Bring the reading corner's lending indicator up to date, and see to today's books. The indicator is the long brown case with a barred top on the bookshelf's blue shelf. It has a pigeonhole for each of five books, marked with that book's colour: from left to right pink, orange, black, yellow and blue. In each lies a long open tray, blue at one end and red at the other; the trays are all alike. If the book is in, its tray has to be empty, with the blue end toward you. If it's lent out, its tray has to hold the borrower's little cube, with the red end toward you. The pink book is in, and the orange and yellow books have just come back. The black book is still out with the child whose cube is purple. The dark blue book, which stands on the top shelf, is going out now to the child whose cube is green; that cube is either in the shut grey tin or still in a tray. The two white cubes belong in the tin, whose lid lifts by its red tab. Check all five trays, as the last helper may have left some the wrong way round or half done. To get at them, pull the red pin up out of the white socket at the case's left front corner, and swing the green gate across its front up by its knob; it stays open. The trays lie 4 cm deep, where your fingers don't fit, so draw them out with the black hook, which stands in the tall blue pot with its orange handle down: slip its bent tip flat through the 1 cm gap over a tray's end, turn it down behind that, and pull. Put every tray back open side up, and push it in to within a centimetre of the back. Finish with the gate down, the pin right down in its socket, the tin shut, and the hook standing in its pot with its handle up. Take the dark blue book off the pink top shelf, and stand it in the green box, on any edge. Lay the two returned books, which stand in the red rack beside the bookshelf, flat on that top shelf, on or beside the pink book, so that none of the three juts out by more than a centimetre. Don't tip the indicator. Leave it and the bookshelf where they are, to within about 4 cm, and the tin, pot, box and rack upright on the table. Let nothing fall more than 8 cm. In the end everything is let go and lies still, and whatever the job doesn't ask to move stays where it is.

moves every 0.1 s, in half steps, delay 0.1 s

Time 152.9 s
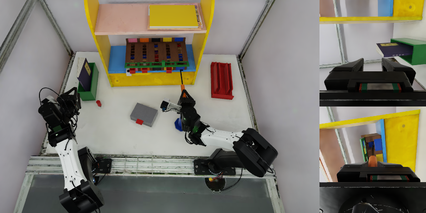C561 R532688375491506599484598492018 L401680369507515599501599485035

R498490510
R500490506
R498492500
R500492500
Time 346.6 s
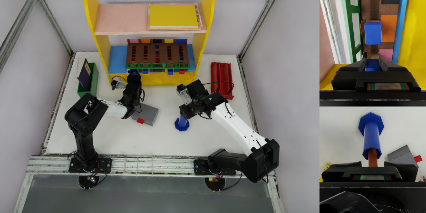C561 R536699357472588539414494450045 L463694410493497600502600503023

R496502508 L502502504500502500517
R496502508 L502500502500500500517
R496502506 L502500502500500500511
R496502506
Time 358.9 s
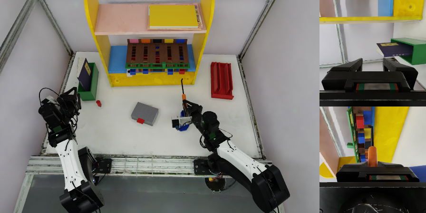C561 R532693365448516584502598482019 L401680369507514599500599486039

R496450506514500507490
R496464504510500506490
R498482502506500502490
R500494500
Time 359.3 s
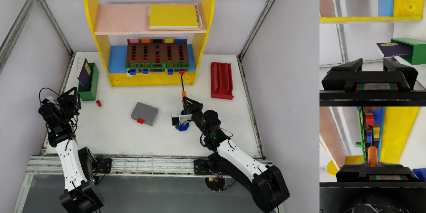C561 R532687365447510584499599487019 L401680369507514599500599486039

hold
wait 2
R499498514
R499498526
R500496546
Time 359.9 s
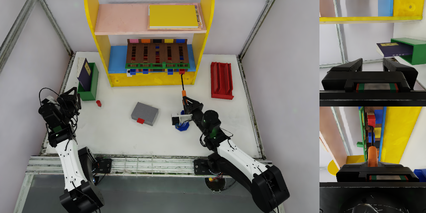C561 R532687366447509584499599488019 L401680369507514599500599486039

R499496556
R497488560504500502490
R495482562506500504490
R495476558508498504490
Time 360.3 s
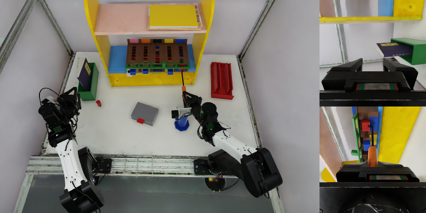C561 R532690376449514585500599484019 L401680369507514599500599486039

R497478556508498504490
R496484546508498502490
R498484548506500502490
R498484540506500502490
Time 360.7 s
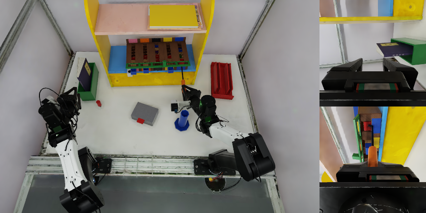C561 R532689384449512585500599486019 L401680369507514599500599486039

R497484532506500504490
R497484520506500504490
R497484514
R498484510
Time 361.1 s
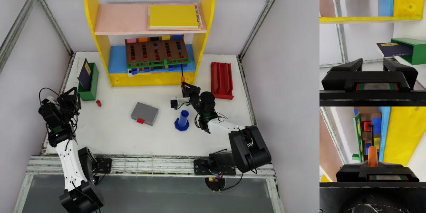C561 R532689388449512585500599486019 L401680369507514599500599486039

R498484508
R497484484
R498484462
R499484436
R502502414
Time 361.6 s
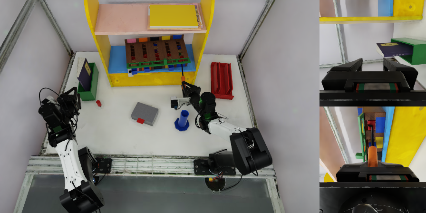C561 R532687387448509585499599488019 L401680369507514599500599486039

R504524414492502498490
R506538420486504497490
R500538422486504497490
R496538424488504497490
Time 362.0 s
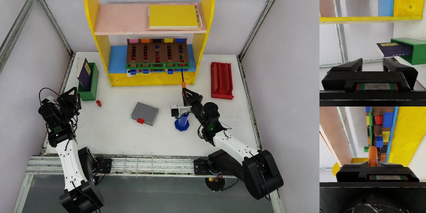C561 R531682372447504585497600493019 L401680369507514599500599486039

R483536435490504496490
R469534443490504494490
R458534450490502494490
R450534450490500494490
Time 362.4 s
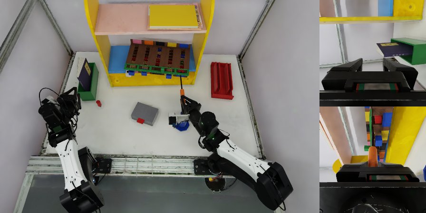C561 R528683363450505586497600493019 L401680369507514599500599486039

R442534449490496496490
R433534447490494496490
R446526458492490498490
R457522488492488498490
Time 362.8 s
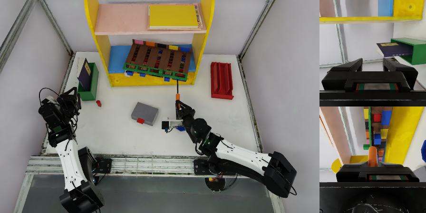C561 R522684357455506589497600492019 L401680369507514599500599486039

R464520510494484498490
R467516520494484500490
R479502517498492502490
R487494517500494504490
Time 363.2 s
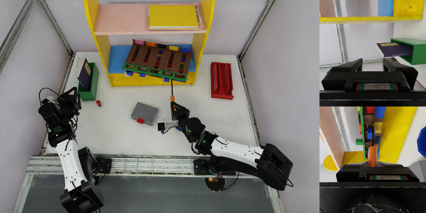C561 R517688359451511586502599488019 L401680369507514599500599486039

R493484514502496508490
R495490520500498506490
R497496518
R495496516
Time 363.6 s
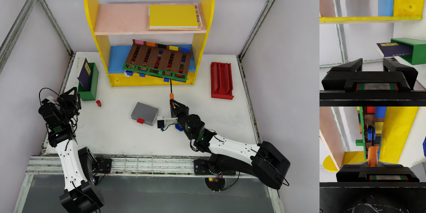C561 R516687362450510586500599488019 L401680369507514599500599486039

R495496516
R495496516
R496496510
R494496502
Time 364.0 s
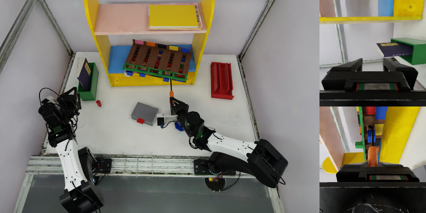C561 R517687365450511586500599488019 L401680369507514599500599486039

R494496498
R494496500
R494496500
R494496500
R494496500
R494496500
R494496500
R494496498
R494496500
R496496500
R496496500
R496496498
R496496500
R496496500
R494496500
R496496498
R496496498
R496496500
R496496500
R496496498
R496496500
R496496500
R496496498
R496496500
R496496500
R496496500
R486496505502504502490
R476496511502510502490
R467494520502518502490
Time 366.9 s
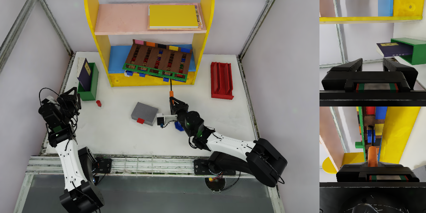C561 R516688365450511586500599488019 L401680369507514599500599486039

R463488528502526504490
R469490529500530504490
R479490533502536506490
R491490532502536504490
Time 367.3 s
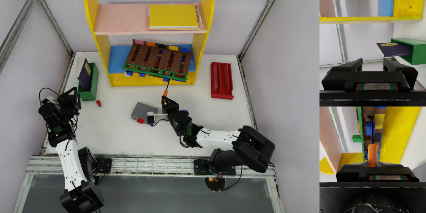C561 R507688367454511588501599488019 L401680369507514599500599486039

R497490532502534506490
R514488539502528506490
R524490547502524506490
R534490548502522504490
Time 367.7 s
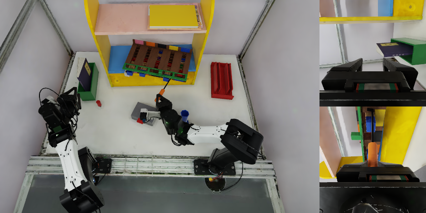C561 R500688370462511592499599488019 L401680369507514599500599486039

R540490552502520504490
R542490544502520504490
R540492534502520502490
R535494526502520500490
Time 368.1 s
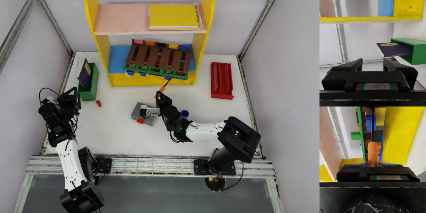C561 R501688373462511592497599487019 L401680369507514599500599486039

R535494522502520500490
R528494497502518500490
R523494469502520500490
R515494441502520500490
R508496418502516500490
